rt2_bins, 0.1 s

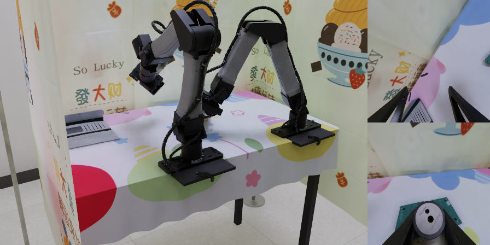R 296 16 47, 92 -27 -29, -28 -96 2, 46. L 383 184 137, 73 -27 -62, -67 -49 -56, 75. Camera -823 785 523, 78 -50 -37, -54 -84 0

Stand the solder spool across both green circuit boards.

0 128 128 128 128 128 128 165 128 128 128 128 128 128 48
